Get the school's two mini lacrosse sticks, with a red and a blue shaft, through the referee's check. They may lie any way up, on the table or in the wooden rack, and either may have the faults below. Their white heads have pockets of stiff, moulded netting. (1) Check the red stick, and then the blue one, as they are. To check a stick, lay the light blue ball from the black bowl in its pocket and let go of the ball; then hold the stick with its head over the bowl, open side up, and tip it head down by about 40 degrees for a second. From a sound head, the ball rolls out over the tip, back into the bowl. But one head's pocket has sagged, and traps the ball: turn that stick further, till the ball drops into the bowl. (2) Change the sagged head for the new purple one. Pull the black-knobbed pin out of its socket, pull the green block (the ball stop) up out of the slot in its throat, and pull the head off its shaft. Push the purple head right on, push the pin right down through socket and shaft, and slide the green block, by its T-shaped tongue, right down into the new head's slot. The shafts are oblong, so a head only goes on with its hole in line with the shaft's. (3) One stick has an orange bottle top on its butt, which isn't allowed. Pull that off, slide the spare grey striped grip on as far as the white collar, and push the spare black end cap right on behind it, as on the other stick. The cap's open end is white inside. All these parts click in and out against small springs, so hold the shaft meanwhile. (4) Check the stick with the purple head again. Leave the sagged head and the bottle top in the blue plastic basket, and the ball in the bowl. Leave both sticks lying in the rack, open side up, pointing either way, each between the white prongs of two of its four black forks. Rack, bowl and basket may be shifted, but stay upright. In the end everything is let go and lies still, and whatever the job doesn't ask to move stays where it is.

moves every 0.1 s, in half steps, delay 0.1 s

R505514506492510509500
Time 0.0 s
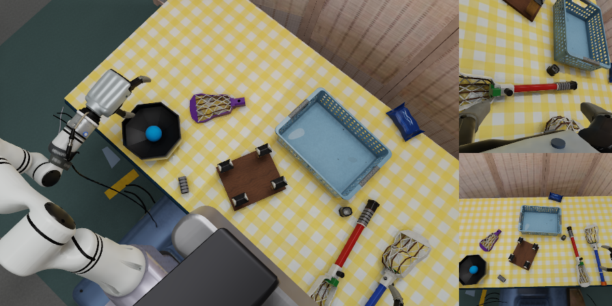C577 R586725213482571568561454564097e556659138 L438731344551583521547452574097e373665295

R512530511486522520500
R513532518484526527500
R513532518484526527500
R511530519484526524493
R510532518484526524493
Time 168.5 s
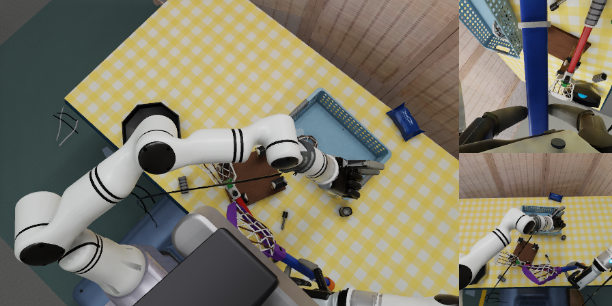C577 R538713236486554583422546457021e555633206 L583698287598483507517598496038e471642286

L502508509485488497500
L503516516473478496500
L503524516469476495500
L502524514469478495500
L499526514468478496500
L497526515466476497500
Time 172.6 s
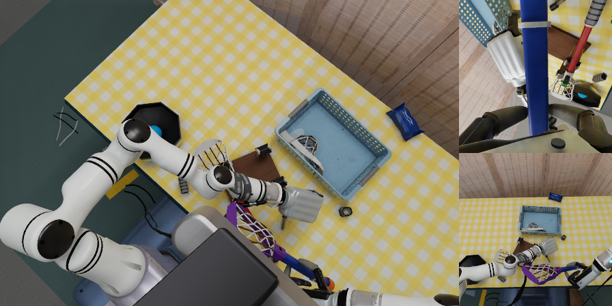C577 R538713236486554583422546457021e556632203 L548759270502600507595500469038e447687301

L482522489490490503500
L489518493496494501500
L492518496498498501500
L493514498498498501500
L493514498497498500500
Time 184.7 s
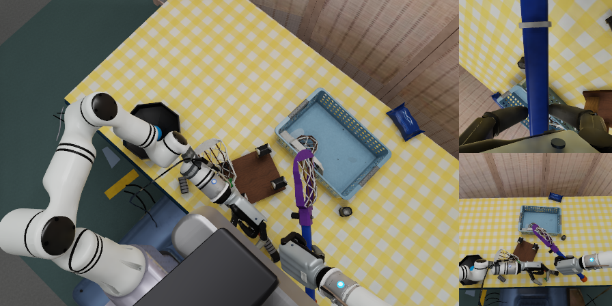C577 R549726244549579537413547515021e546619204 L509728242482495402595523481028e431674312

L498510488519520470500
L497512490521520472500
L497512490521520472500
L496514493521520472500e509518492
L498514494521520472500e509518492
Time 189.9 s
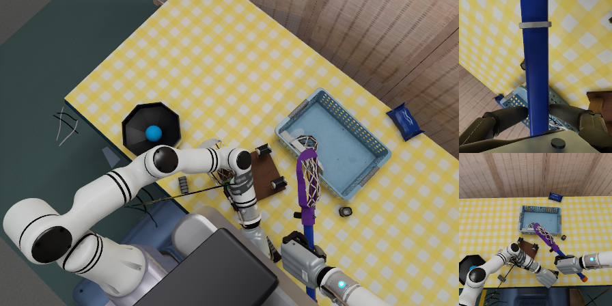C577 R550726244550579536414548516021e546619204 L517771241513599502507501400029e461689289

L500500497499498498468
L501498502500498500491
L502500506500498500491
L504500505500500500491
hold
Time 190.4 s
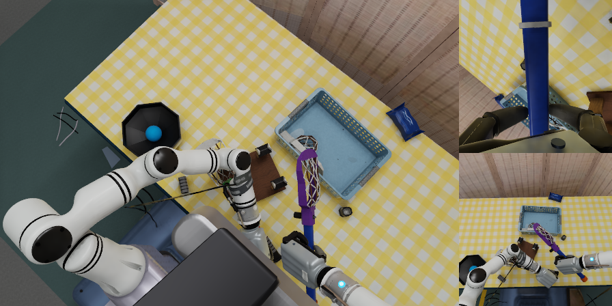C577 R550726244550579536414548516021e546619204 L517771241513599501507500400014e461690288

hold
hold
hold
hold
hold
hold
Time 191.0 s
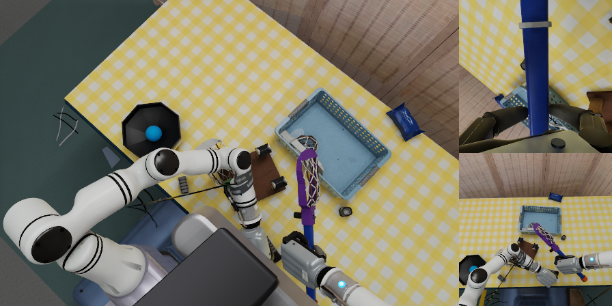C577 R550726244550579536414548516021e546619204 L518771241513599501507500400014e462690288

hold
L496468495502500499491
L492438491502500496491
L499430511509502479491
L505440527515506469491
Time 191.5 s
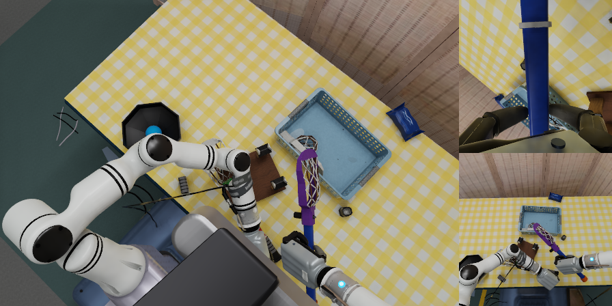C577 R550726244550579536414548516021e546619204 L517763239517599501506500400014e458684295

L509450535517506465491
L511458535517504465491
L510466533516504466491
L510466533516506466491
L509468532517506467491
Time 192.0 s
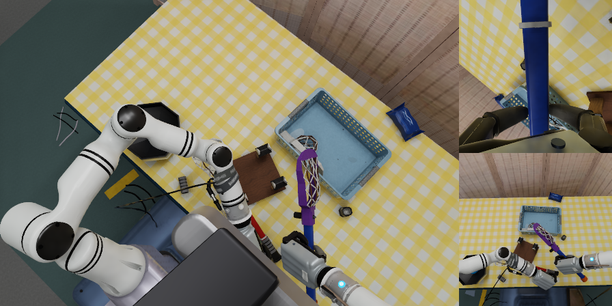C577 R550726244550579536414548516021e546619204 L519751245547588511501512401014e446676307

L510468531518504466491
L508468528518504466491
L508470528518506466491
L506472526520506468491
L505472525521504469491
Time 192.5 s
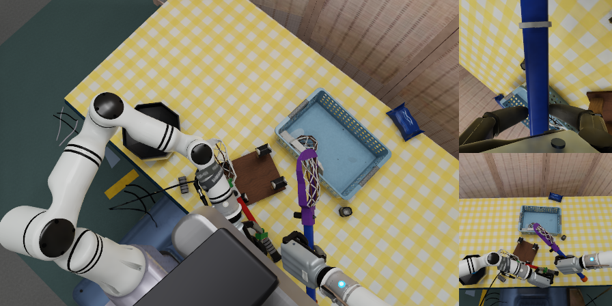C577 R550726244550579536414548516021e546619204 L521743251572567519501527404014e436673311

L505474522522504468491
L504474520522504468491
L503476519524504469491
L503476519525504471491
L501478517526504472491
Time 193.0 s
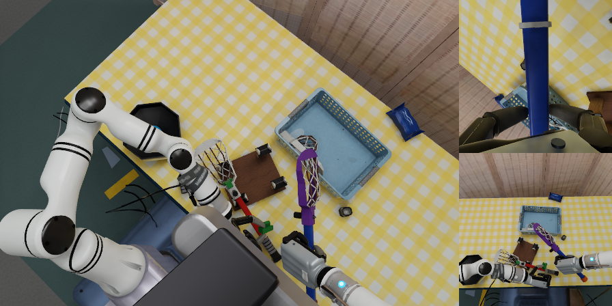C577 R550726244550579536414548516021e546619204 L523736254588539526506545411014e428673313

L500480516526504472491
L500480513529504473491e479494503
L498482513529504473491
L501480510532506473491
L499484511530504477491
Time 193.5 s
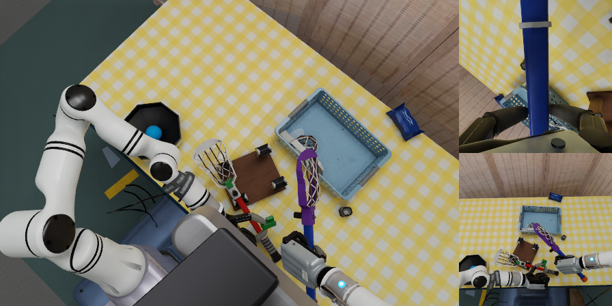C577 R550726244550579536414548516021e546619204 L523730257596510527515563423014e424670314

L501480510532506476491
L501484510532506476491
L502486512533506477491
L502486512534504479491
L503488513534502482491
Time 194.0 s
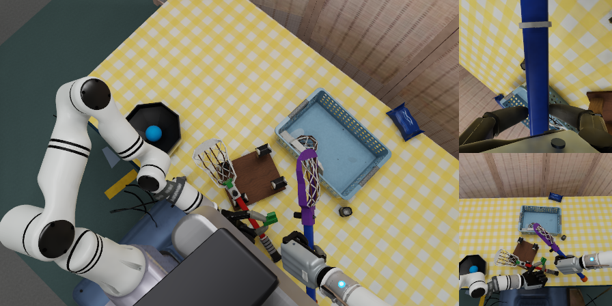C577 R550726244550579536414548516021e546619204 L523726259596483520526578443014e434658314

L504492515533500483491
L506494516533500483491
L504496515531500484491
L506498516532500486491
L506498516534500487491
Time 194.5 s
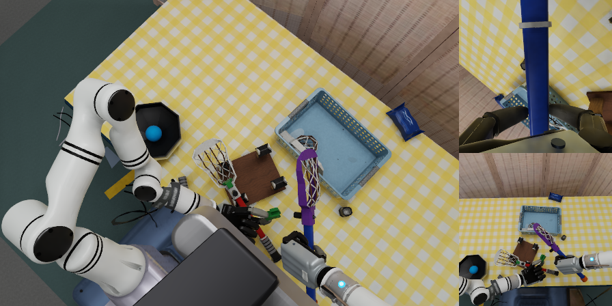C577 R550726244550579536414548516021e546619204 L525724262592462509539586468014e446654309

L507500518535498489491e544504478
L508502519535498489491e545508475
L510502518538498489491
L511504519538498489491
L512504521536498490491
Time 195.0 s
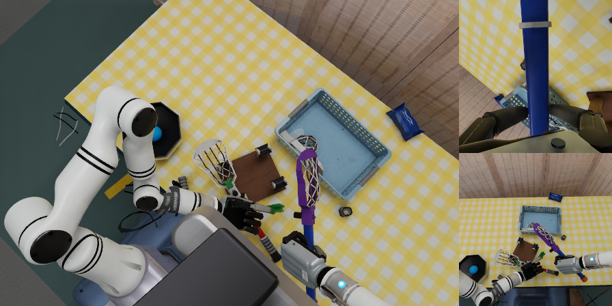C577 R550726244550579536414548516021e546619204 L527724266587452495548588497014e455656304

L512506524536498490491
L517506523536496490491
L517506520538496492491
L512502511522498495491
L512500505509498498491
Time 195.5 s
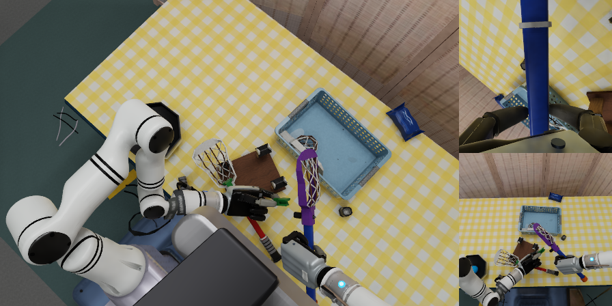C577 R550726244550579536414548516021e546619204 L531726271584449480554580525014e462662299

L516498500
L517498499504500499491
L514500498506500498491
L514500498
L516498500504500499491
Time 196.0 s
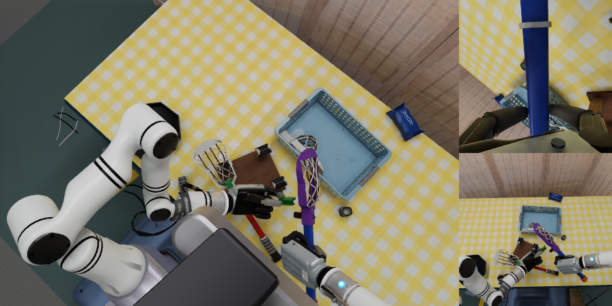C577 R550726244550579536414548516021e546619204 L534726271583450478555578529014e464662297

L513498500
L507500499
hold
hold
hold
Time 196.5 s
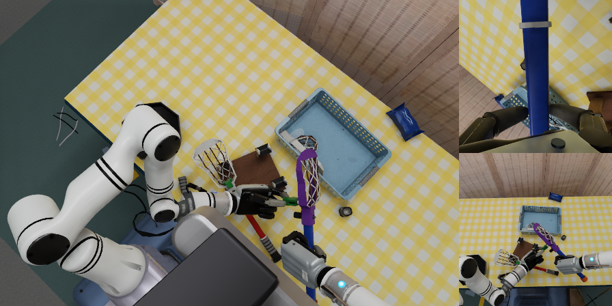C577 R550726244550579536414548516021e546619204 L536726271583450477555578530014e465662296

hold
L505496496499502496491
L510494494496504493491
L512494492494506492491
L512496492494506492491
L510496494
L509496498
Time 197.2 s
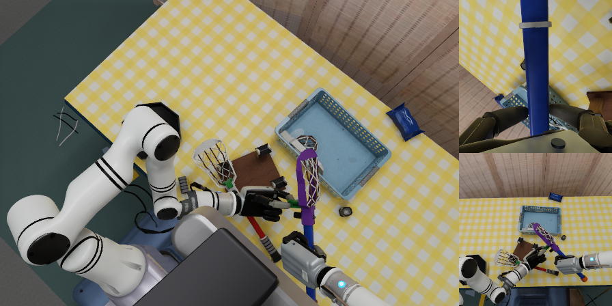C577 R550726244550579536414548516021e546619204 L539724269579444476561575525014e465663296

L510492499
L511490501
L516486500
L518482500
R496500501 L521476497
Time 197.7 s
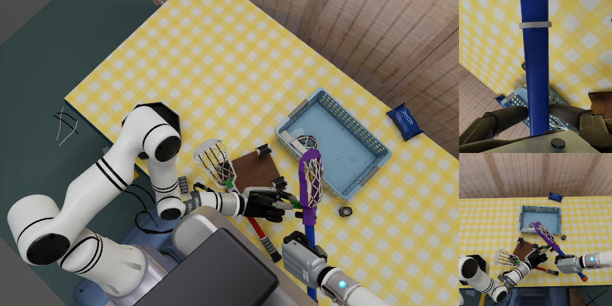C577 R550726244551578536414548516021e546619204 L541724269580445476560576525014e466662295

R494500500 L522476495
L512488498
L506488498
L504490499
L504490499
